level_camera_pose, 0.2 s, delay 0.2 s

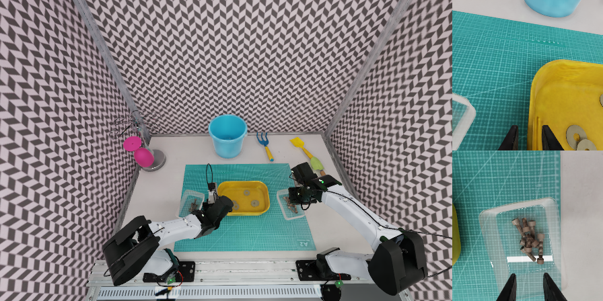R 297 777 347, 1 96 26, 100 -1 1, 27. L -55 815 366, 4 61 79, 99 -14 6, 24. Camera 882, -1 78 63, 100 2 0
R574694337501596526600499501027 L486704342504561579599486506024

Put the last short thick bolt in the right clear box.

R580687333500597523600500501050 L486688342504562579599485506024
